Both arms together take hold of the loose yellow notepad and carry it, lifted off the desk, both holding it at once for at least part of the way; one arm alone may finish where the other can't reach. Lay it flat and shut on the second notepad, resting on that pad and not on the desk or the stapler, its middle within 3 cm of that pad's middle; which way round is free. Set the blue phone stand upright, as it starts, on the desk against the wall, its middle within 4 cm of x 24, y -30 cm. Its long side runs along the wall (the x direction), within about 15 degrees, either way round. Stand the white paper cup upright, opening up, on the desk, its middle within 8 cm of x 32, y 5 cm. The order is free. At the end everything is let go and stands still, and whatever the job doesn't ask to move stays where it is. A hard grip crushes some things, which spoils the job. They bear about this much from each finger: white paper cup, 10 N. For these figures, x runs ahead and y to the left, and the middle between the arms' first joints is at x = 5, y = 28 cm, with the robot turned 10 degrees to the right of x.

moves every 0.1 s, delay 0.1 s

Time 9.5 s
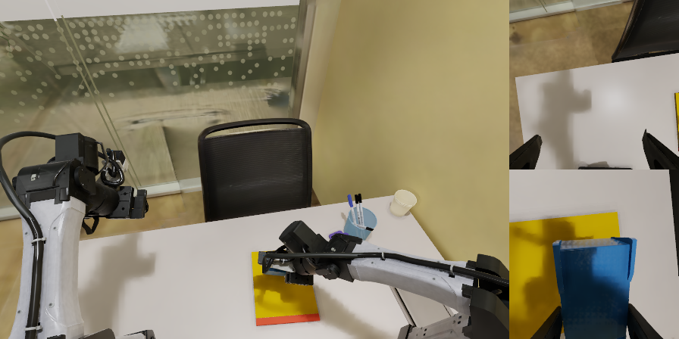C545 R523683334471589535509466594056 L424630345501588548600499502092

hold
R514496498499504500500
R528492495497509500500
R536488495496512501500
R538486499496514502500
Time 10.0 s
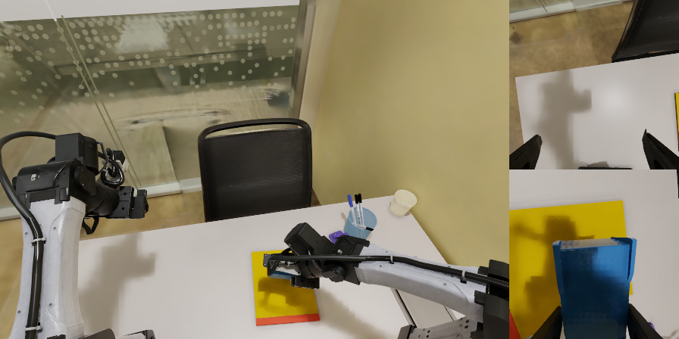C545 R528682331473590534512468594056 L424630345501588548600499502092

R539488499496515501500
R540489497495515501500
R526493499496511501500
R526493499496511501500
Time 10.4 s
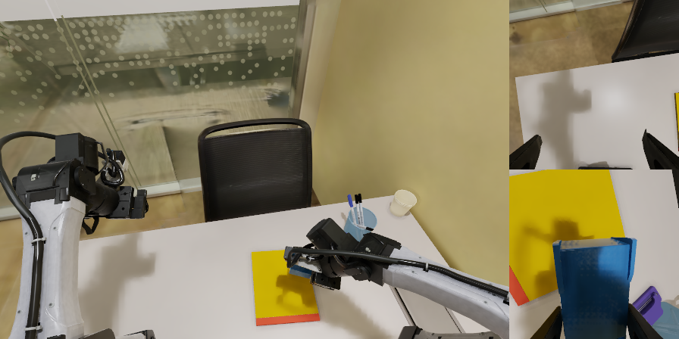C545 R541677329479591535525471592056 L424630345501588548600499502092

R532493497495512501500
R535490496495513501500
R534489497496513502500
R535491497495513502500
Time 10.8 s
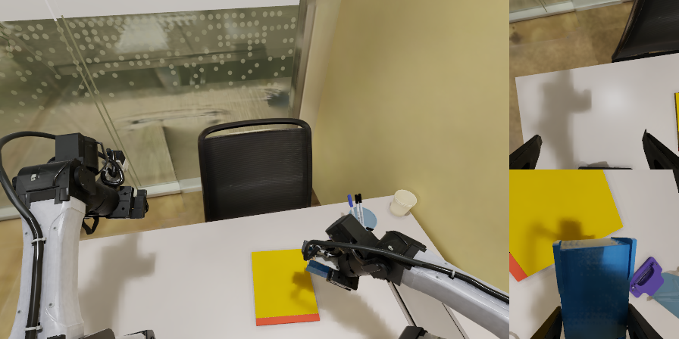C545 R553674328485593534537474589056 L424630345501588548600499502092

R523494499496509502500
R521494500497508502500
R524494500496508502500
R530494501496509501500
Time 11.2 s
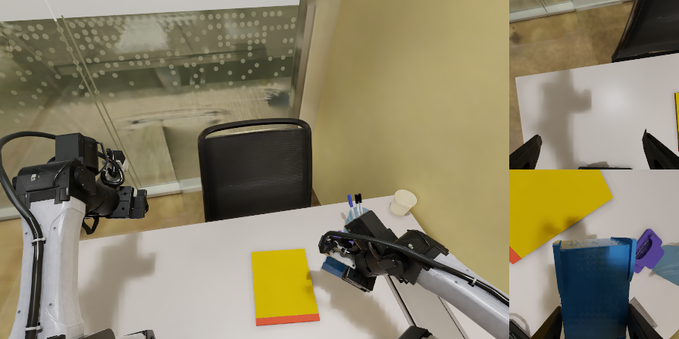C545 R563672326490594531549477584056 L424630345501588548600499502092

R528493503498508502500
R526493505499507501500
R525494505499507501500
R525495506499506501500
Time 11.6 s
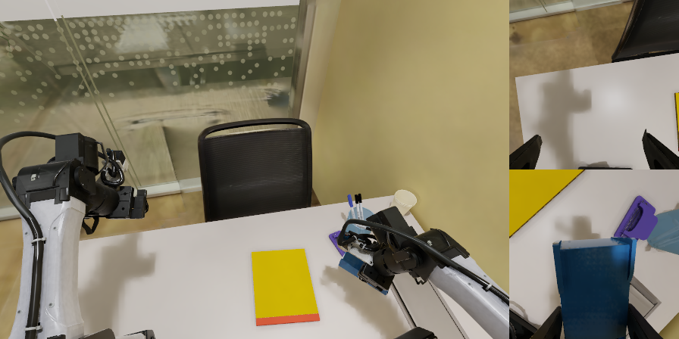C545 R575672326495595530560479578056 L424630345501588548600499502092

R525496507499506501500
R526497508499506501500
R526497508500506500500
R527499510500506500500
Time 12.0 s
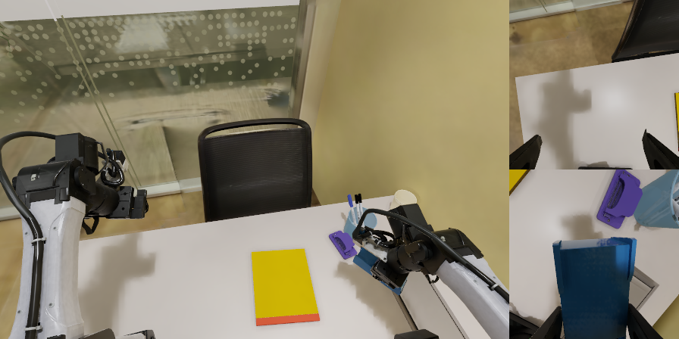C545 R585672327499596529568479570056 L424630345501588548600499502092

R527501511500506500500
R530504514500507499500
R532506516500508499500
R535510517500509499500
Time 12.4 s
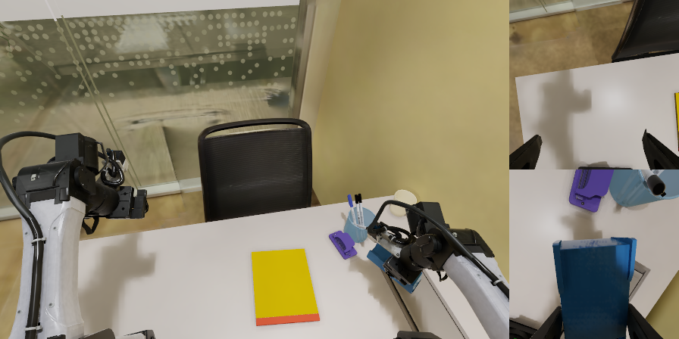C545 R595672330505595529575477562056 L424630345501588548600499502092

R537512517499509498500
R527511512499506499500
R528513511498506499500
R533514513499508498500
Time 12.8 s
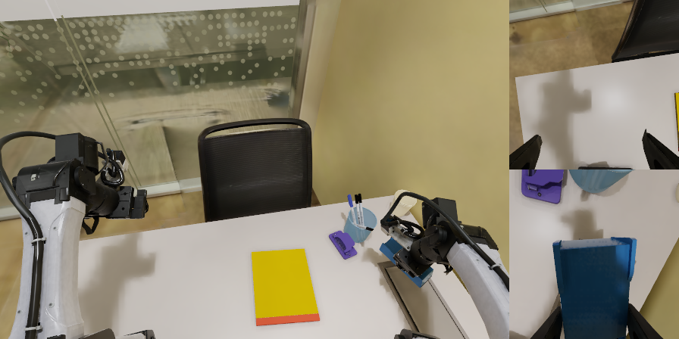C545 R606675335510595530581474552056 L424630345501588548600499502092

R536516513498510498500
R537517513498510497500
R539516514499511497500
R543516514499512497500
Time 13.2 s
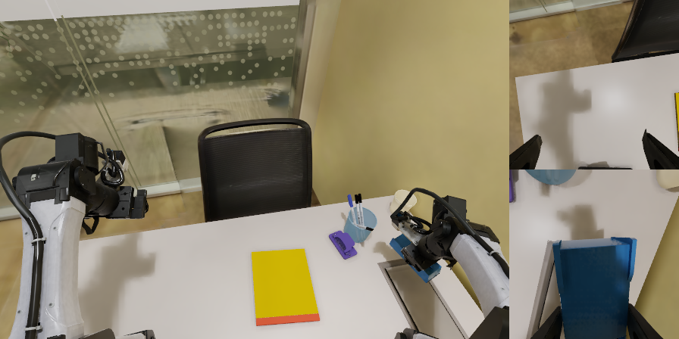C545 R616679340516594530586472542056 L424630345501588548600499502092

R531512509498509498500
R532509511499509497500
R537507516501511496500
R543507518502513496500
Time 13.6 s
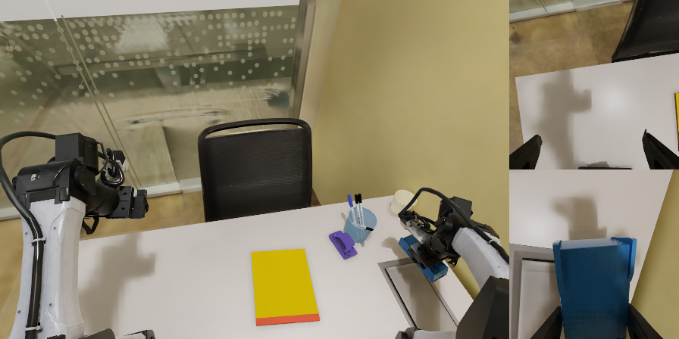C545 R625684342521594527589471534056 L424630345501588548600499502092

R545510516503513498500
R546513515504513499500
R542514512504511500500
R532522509501508503500
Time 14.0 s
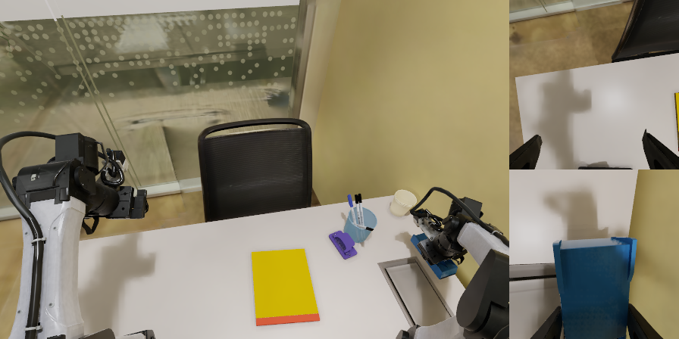C545 R638689346526593526592468522056 L424630345501588548600499502092

R525527507500505506500
R517526507498503506500
R511521507498502506500
R508509510500500504500
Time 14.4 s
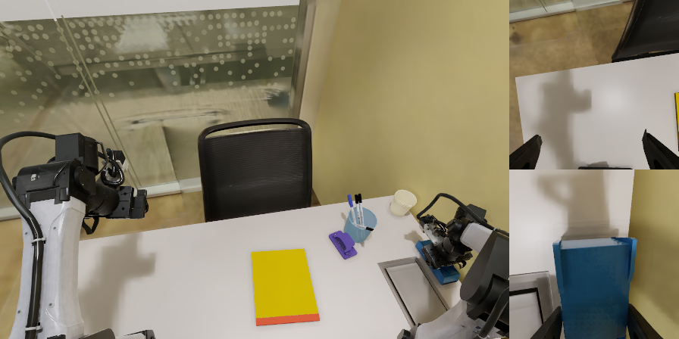C545 R644699345524595520595473517056 L424630345501588548600499502092

R508503510
R507501508502500502519
R507501507502500501519
R507501507502500501510
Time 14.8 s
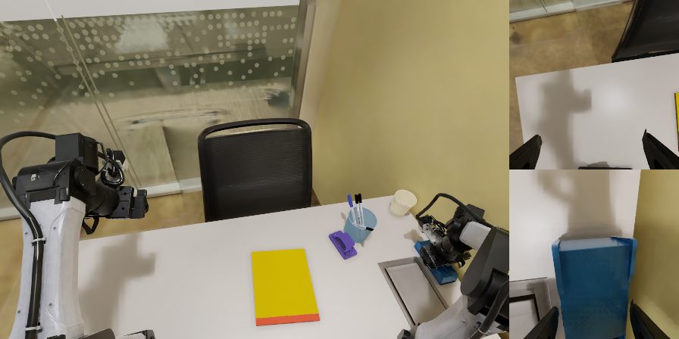C545 R644700346523595519595474517068 L424630345501588548600499502092

R507502507
R505502506
R503501503
R502489502504500499500
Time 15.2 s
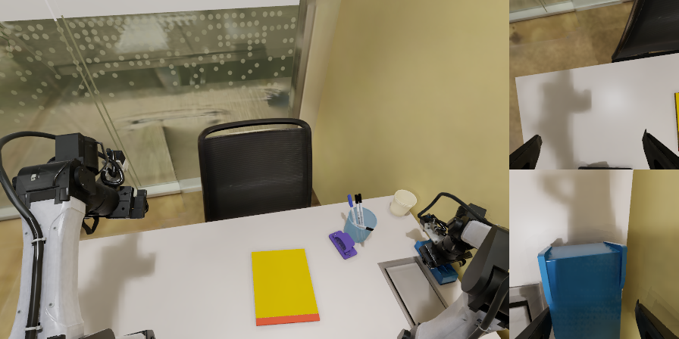C545 R645700347522595521595474516073 L424630345501588548600499502092

R502478502506500496500
R501467502509500493500
R501458502511500491500
R499457500511500491500
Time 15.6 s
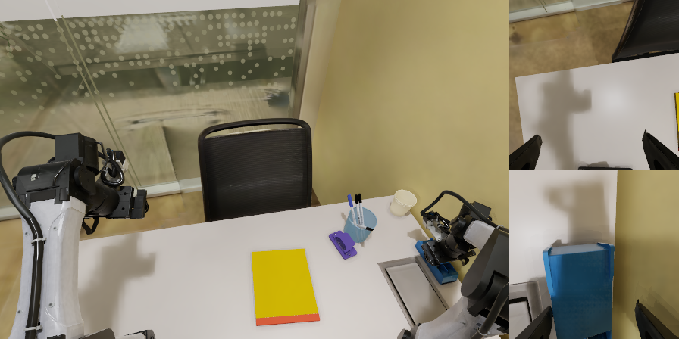C545 R646694348525593526594470515073 L424630345501588548600499502092

R497461497510500492500
R495477495506500495500
R494491493502500498500
R494502492
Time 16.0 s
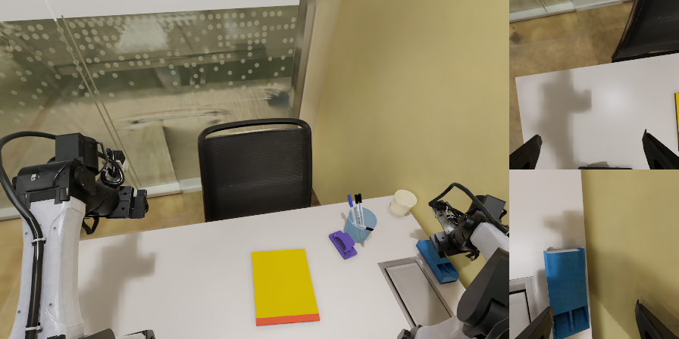C545 R648682350533587537591461510073 L424630345501588548600499502092

R494505492
R494505492
R494505492
R495503494
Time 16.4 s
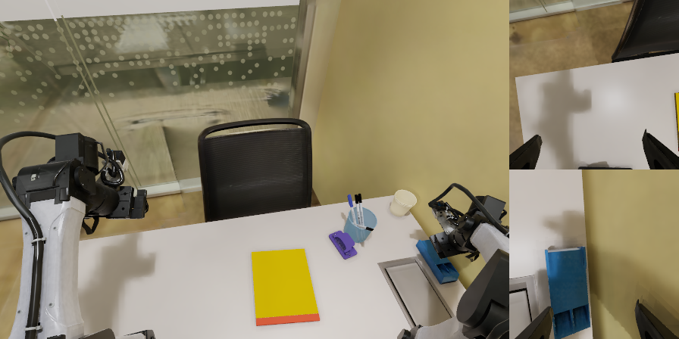C545 R647682349533587536591461511073 L424630345501588548600499502092

R497500497
R498499498
hold
hold
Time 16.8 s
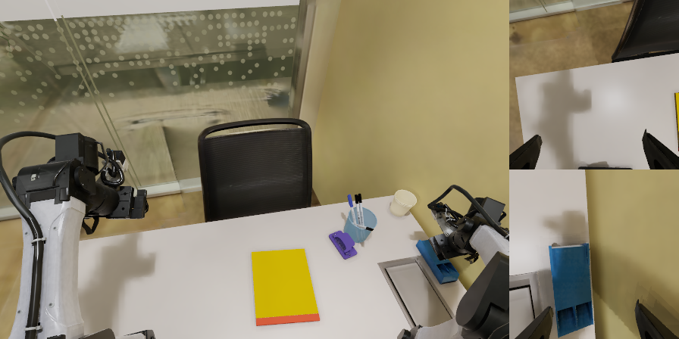C545 R646682348533587536591461511073 L424630345501588548600499502092

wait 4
R487497494498498499500 L509508508502503499490
R474494488496497499500 L518515515503505499490
R465491486495496498500 L524521518503506498495
R467489489495496498500 L527522518504506498489
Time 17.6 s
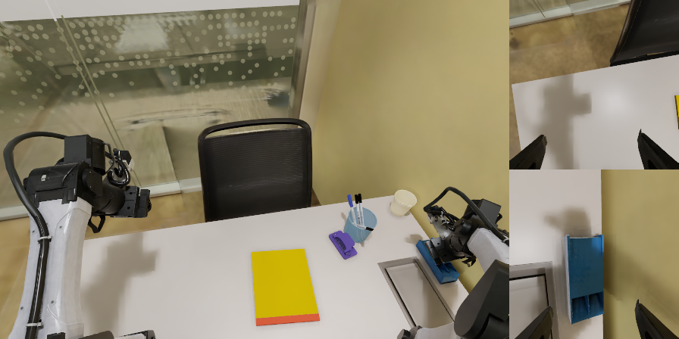C545 R640682345531589534592463515073 L426633349503587550600499497083

R469492489495498498500 L527522518505506497489
R471493489495498498500 L528523518505506497495
R482495493497500498500 L520516510503503498500
R484496494498500498500 L521516510502504498489
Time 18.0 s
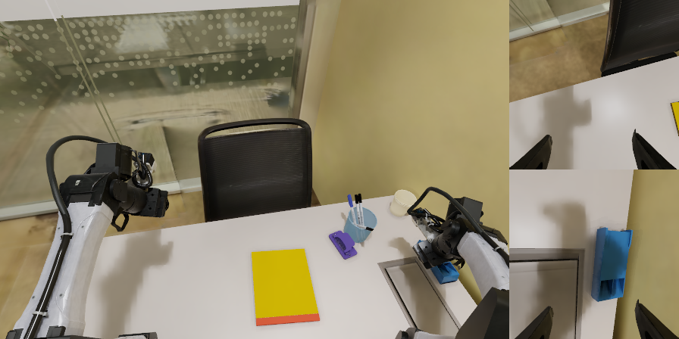C545 R629679340529591530590463523073 L435641356508584554599498488073

R480498492497500499500 L523517515504504497489
R474498489496498499500 L527522519505506497494
R483497494 L519519511502504498500
R485498495498500499500 L520520512501504498488
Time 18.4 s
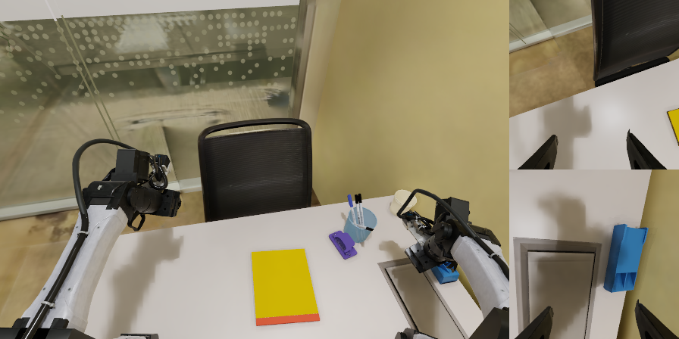C545 R621677337529592528589464528073 L442646362513580559598498481062

R481500493497500500500 L524522517502505497489
R476500491497498501500 L529528520502507497495
R484499495 L521524512499505498500
R485501495499500500500 L522524512500505497489
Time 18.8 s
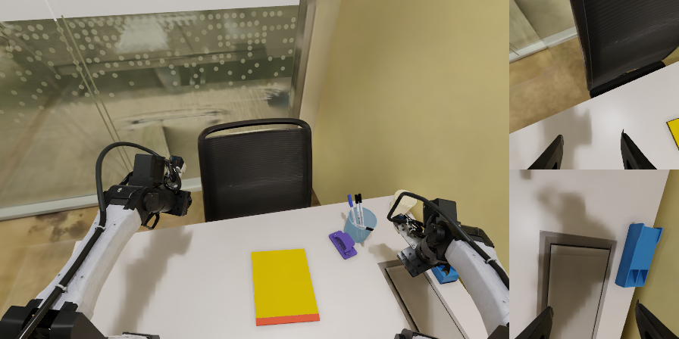C545 R614677334527593526588466532073 L449652369518577561597498475051

R481503494498499501500 L525523517503506497489
R477504492497498501500 L531529519502508497494
R485502495 L523525510499506497500
R485503495499500501500 L523524510499506497489
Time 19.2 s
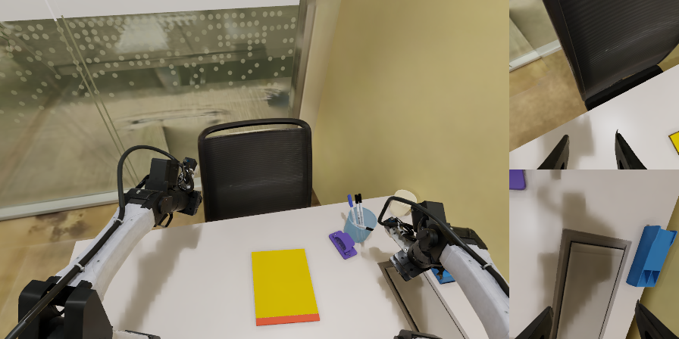C545 R608678332524594525587468537073 L456659375523574564595498468040

R482504494499499502500 L526522515502507497489
R477505492498497502500 L532528519503509497495
R484503495 L523527510499507498500
R483505495499499502505 L523526509499507498489
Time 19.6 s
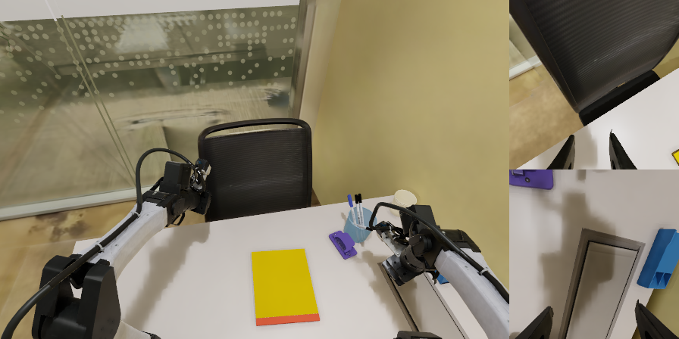C545 R602678329521595524586470541073 L463665382528570565593498463029

R480506494499498503505 L526523515502508498489
R477507492498497504500 L530527517503510498495
R475507492498497505500 L531533515501511499491
R473507492498497505500 L532532515502511499491
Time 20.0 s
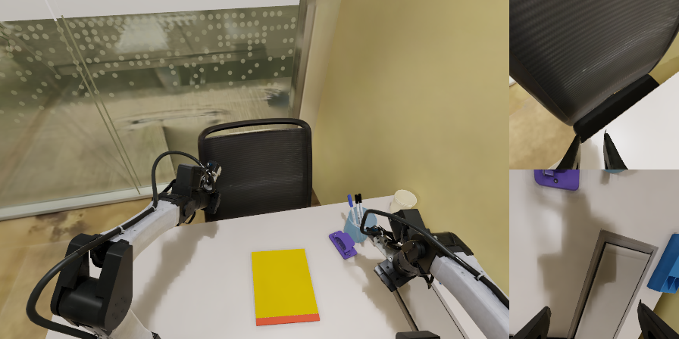C545 R596680327519595523585472545078 L470671388534566567590498456017

R476507492498498505500 L529527513502510499495
R475507492498498505500 L529526514502510499495
R473508491498498506500 L530524518503510498500
R476507492498498505500 L527518516503509498500
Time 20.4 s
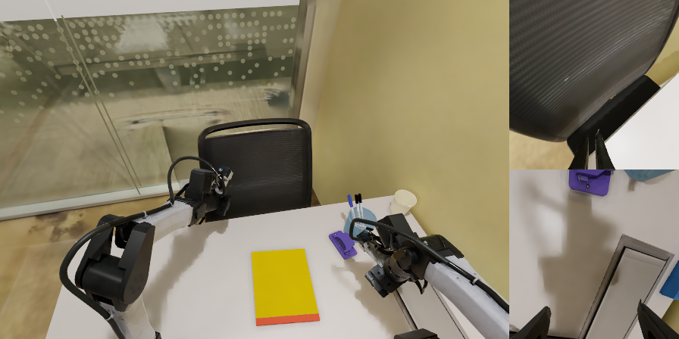C545 R588682324514596523583476550078 L478681394540564565586499449004

R475507491498498506500 L529516518503507498496
R473507491497498506500 L531514522504505498500
R477506492497498505500 L528512520503504498500
R475507491497498506506 L518508511
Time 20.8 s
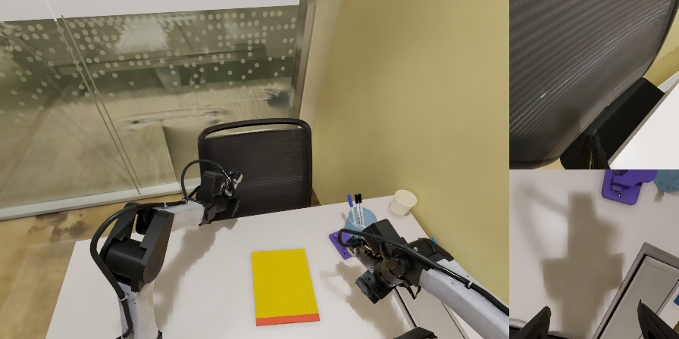C545 R581683322509597522581480555078 L486689399544563564583499444000

R471509488496497506506 L509499507
R466511487496496506500 L507492508503501498500
R464511487496496507500 L507492507503501498500
R463512487495496507500 L507493506
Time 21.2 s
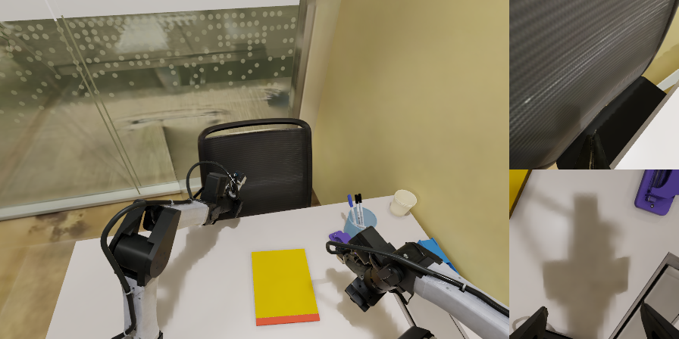C545 R572685318503598521578485561083 L488692400545563563582499443000

R462512486495496507500 L506494506
R460512485495496507505 L506495504
R459512484494496507505 L504499501
R458512483494496507500 L503500500
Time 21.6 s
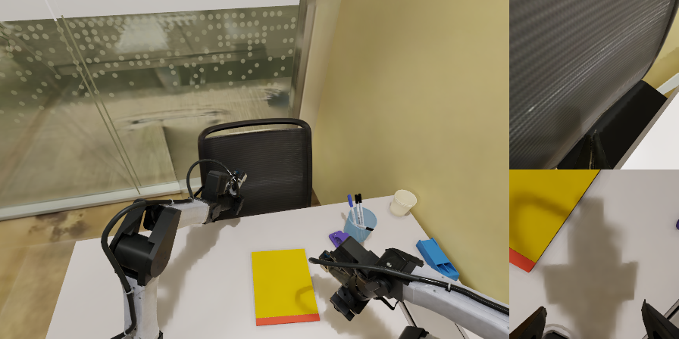C545 R560688314495598519573491568087 L488690402545561564582500443000

R460512482494496506500
R470510485494497505500
R475512487494498503500
R477513489494498501500
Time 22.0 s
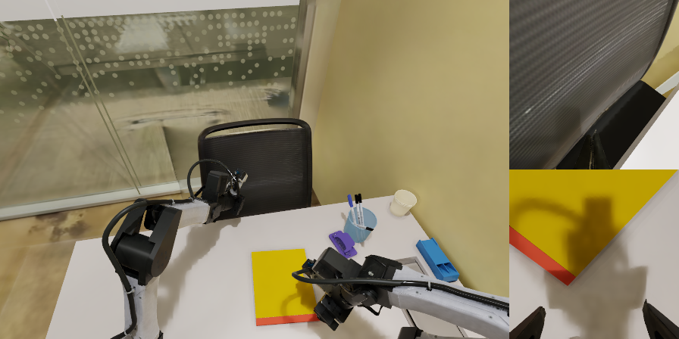C545 R549691310488598514569498573088 L489690402546561564582499442000

R478514489494498500500
R481511491495498500500
R484506495497499501500
R488507497496500499500
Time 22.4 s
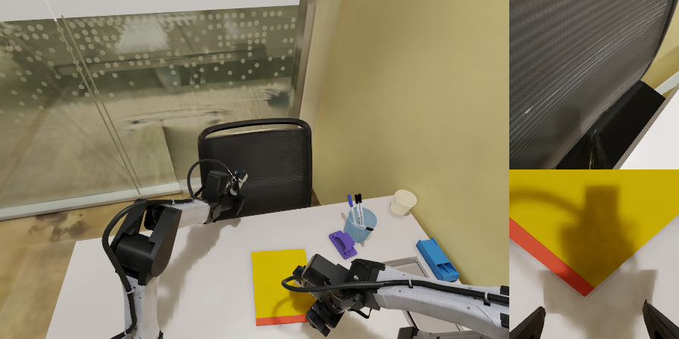C545 R544695307488599510566501575088 L489690402546561564582499442000

R490508499496500498500
R490508500496500498500
R488506501497500499500
R488505502498500499500
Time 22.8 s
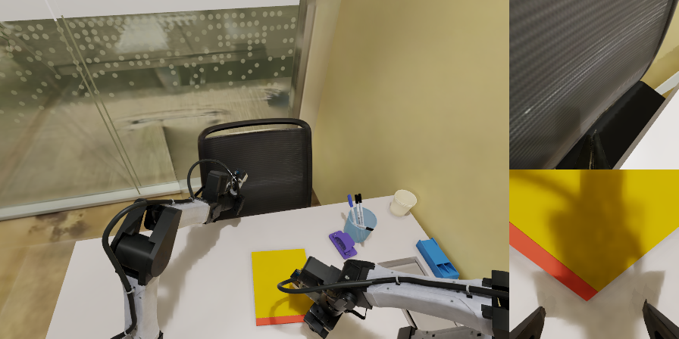C545 R545699306493600506567501575088 L489690402546561564582499442000

R487505502498500499500
R486502503
R485499504
R485496504
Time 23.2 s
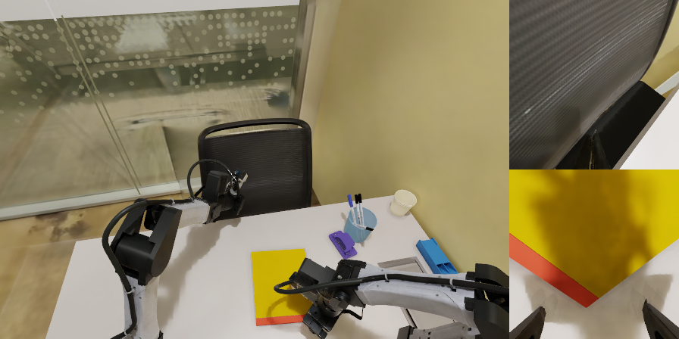C545 R545701305497600503567500575088 L489690402546561564582499442000

R485496504
R486497503
R487497503
R490497502
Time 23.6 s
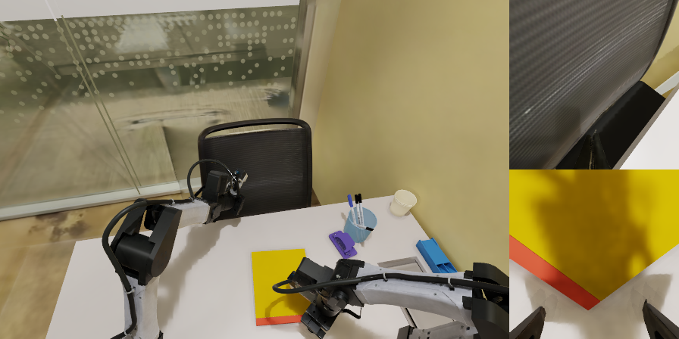C545 R544701306496600503566500575088 L489690402546561564582499442000

R494498501
R497500500
hold
hold
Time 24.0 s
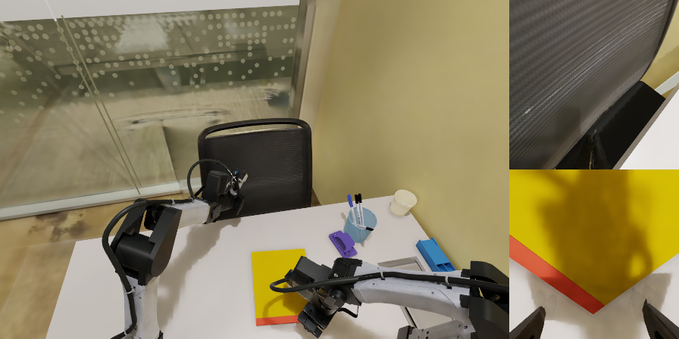C545 R542700306494600503567501575088 L489690402546561564582499442000

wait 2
R500507500498500497500
R500514499496500494500
R496511503497500494500
R492505507498500497500
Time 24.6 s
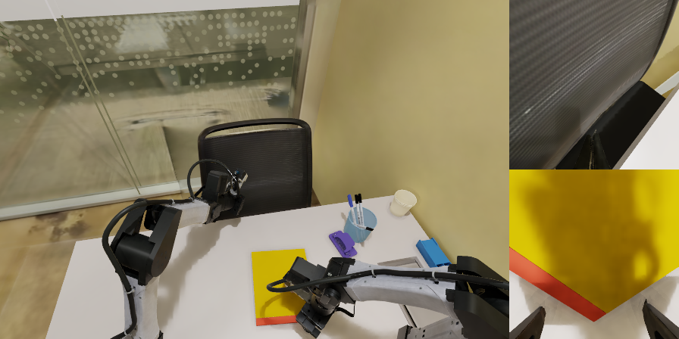C545 R542703306499600501567501575088 L489690402546561564582499442000

R487499513
R487499515500501500500
R485500523500505500500
R483500530500507500500
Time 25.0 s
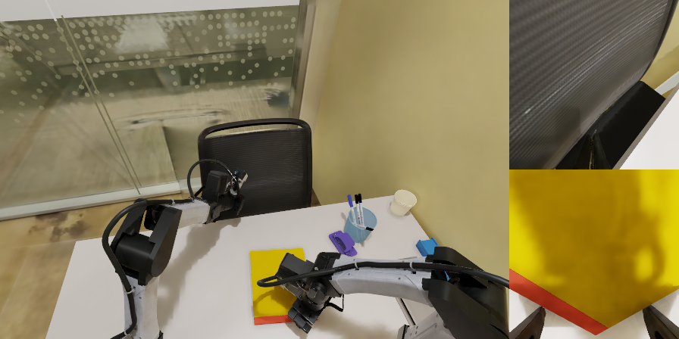C545 R536704310499600500567501574088 L489690402546561564582499442000

R483499537500510499500
R484499540500511499500
R486499541500513499500
R488500542500513499500
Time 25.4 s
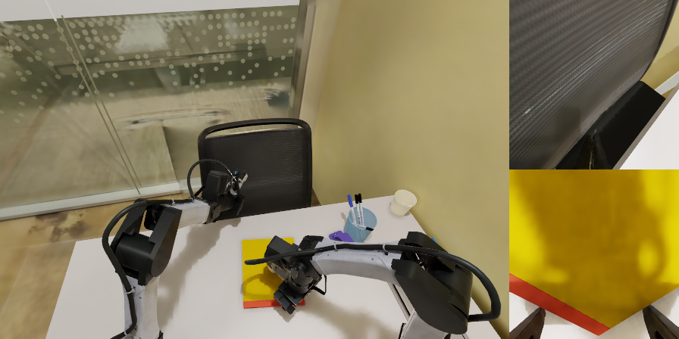C545 R528704321498600500573501569088 L489690402546561564582499442000

R490500542500513498500
R492501543500514498500
R493501543500514499500
R495501544500514499500
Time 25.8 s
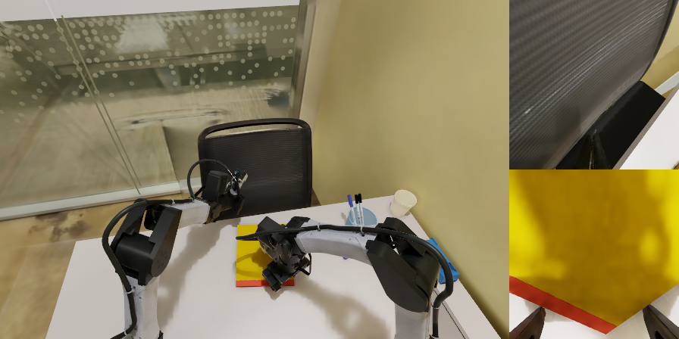C545 R522703334498600499581502559088 L489690402546561564582499442000

R498501540500513498500
R499501537500512498500
R501502533500510498500
R502502532500510498500
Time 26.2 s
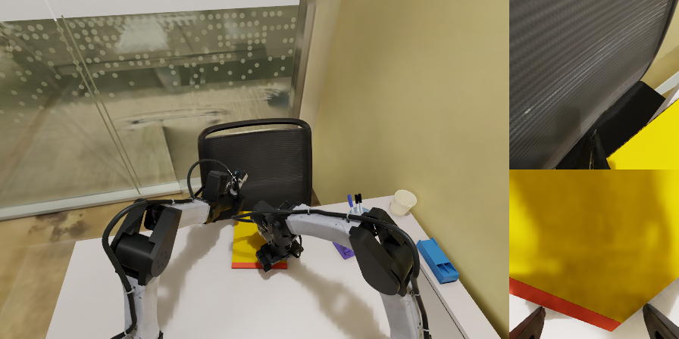C545 R518703346498600499587502550088 L489690402546561564582499442000

R506502522500508498500
R508503513500505498500
R513484501500504497500
R515464495499503497500
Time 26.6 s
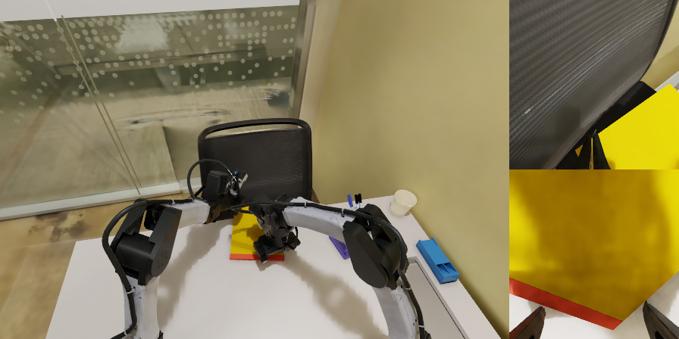C545 R517703351497600499589503545088 L489690402546561564582499442000

R512466498501503499500
R505471505504502502500
R504479507505502502500
R506485505503501501500
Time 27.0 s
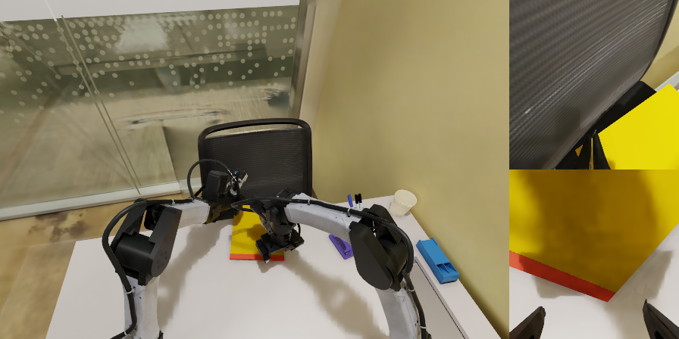C545 R519697349500600497590501544088 L489690402546561564582499442000

R507487504503501500500
R507487504503501500500
R506488504
R506493504
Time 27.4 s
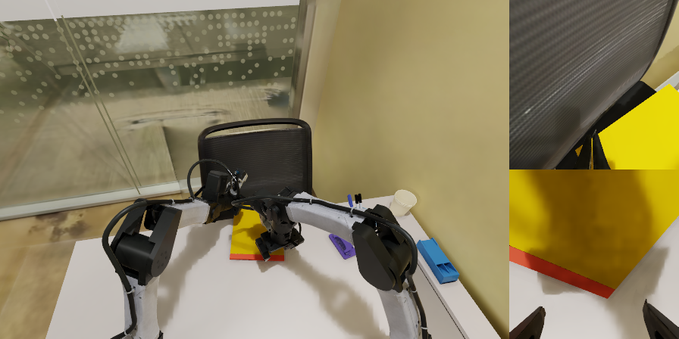C545 R518695349499600498590502544088 L489690402546561564582499442000

R505498503
R503501502
R502501500
hold
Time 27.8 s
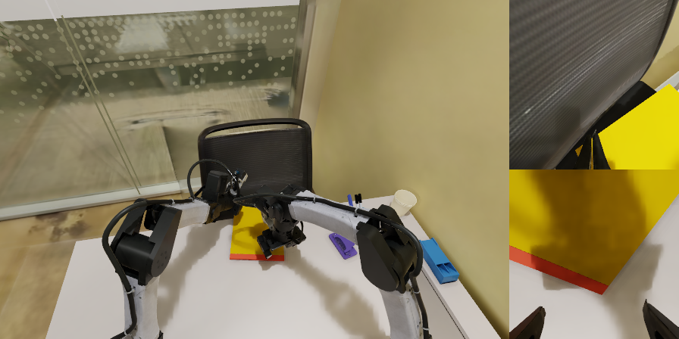C545 R520694350499600500590501543088 L489690402546561564582499442000

hold
hold
R498499497505495498500
R496498494510490495500
R496496490514486492492
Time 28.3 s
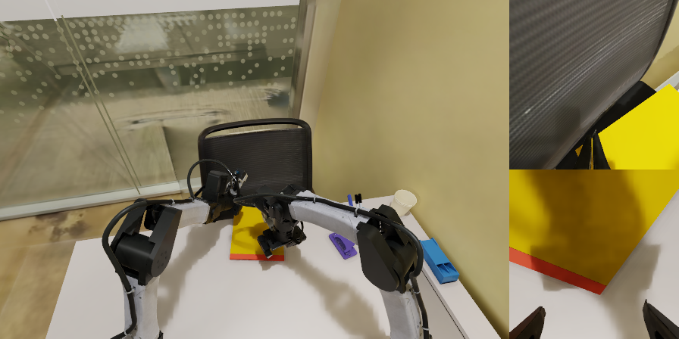C545 R520693351500600502590499543088 L489690402546561564582499442000

R492496487516482490492
R493497487517481489490
R495498489518482489494
R497498490518482488492
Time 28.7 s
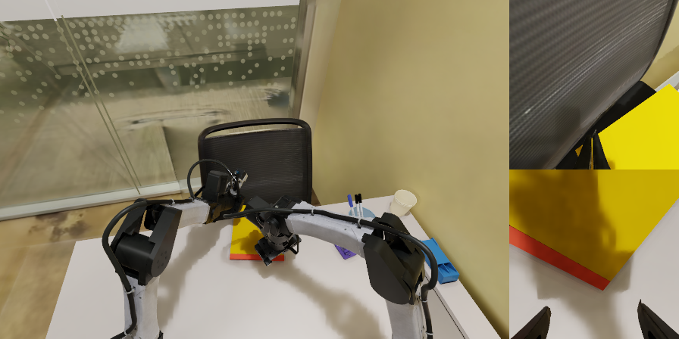C545 R517691348506598519581484556077 L489690402546561564582499442000

R497498491518482488494
R496498493519482488493
R496498493519482488500
R497498494519482487495
